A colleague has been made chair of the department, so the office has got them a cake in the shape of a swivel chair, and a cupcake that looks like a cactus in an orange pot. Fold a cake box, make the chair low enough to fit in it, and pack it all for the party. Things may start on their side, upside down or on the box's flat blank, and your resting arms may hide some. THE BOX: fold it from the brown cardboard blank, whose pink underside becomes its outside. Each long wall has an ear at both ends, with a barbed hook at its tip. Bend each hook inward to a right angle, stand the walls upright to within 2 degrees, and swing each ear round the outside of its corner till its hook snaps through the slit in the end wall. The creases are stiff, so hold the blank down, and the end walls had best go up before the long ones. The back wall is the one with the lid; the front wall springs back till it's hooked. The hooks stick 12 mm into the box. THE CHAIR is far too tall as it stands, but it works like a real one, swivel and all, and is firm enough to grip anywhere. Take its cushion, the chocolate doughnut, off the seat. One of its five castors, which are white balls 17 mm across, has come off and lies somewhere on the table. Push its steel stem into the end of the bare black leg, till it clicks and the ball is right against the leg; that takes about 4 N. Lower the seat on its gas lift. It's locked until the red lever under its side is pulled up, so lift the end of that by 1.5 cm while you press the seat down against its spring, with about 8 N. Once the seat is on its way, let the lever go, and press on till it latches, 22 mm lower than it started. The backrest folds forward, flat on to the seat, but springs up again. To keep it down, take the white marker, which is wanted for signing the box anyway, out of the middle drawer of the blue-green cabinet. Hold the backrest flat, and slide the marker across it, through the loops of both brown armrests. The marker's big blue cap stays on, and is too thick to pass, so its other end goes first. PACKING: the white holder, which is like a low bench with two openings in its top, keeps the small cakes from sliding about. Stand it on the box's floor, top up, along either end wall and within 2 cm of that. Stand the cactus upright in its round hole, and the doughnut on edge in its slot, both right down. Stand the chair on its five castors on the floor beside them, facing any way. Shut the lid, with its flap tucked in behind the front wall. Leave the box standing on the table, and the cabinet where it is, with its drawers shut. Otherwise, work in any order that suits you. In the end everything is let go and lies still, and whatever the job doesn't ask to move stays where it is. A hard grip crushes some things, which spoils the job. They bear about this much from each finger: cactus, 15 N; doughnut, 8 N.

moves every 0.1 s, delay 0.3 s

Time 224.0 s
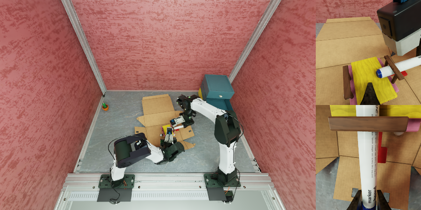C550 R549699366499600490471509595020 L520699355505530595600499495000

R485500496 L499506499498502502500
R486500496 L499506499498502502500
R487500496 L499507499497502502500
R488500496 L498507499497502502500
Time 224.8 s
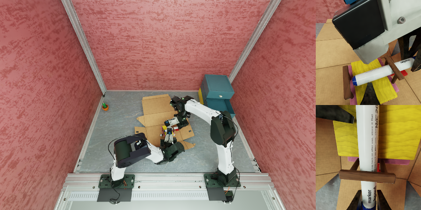C550 R540699363500600490471509595020 L520699355505530595600499496000

R491500497 L499507499498502502500
R490499498 L499507499497502502500
R491499498 L498506499498501502500
R493499499 L498506499498501502500
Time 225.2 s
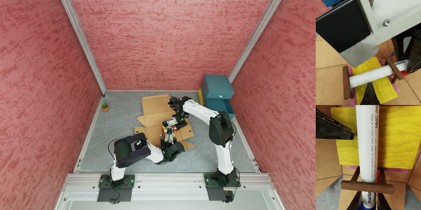C550 R538699363500599490472510595020 L520699355504530595600499496000

R495499499 L499506499
R497499500 L499506499
R497499500 L499506499
R497499500 L499506499
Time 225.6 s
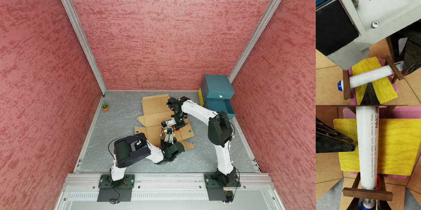C550 R536699362500599490472510595020 L520699355504530595600499496000

R497499500 L499506499498501502500
R497499500 L499506499498501502500
R497499500 L499506499498501502500
R498499501 L499506499498501502500
R498499501 L499506499498502502500
R498499501 L499506499498502502500
R498499501 L499506499498501502500
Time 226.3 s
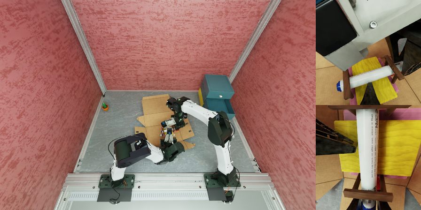C550 R535699362500599490472510596020 L520699355504530595600499496000

R498500501 L499505499
R497499501 L499504499
R497499501500500501514 L499503499499501501500
R497499501 L499503499
R498500500500500501513 L500502500
L500502499499501500500
R502491499 L500501499
R502479499
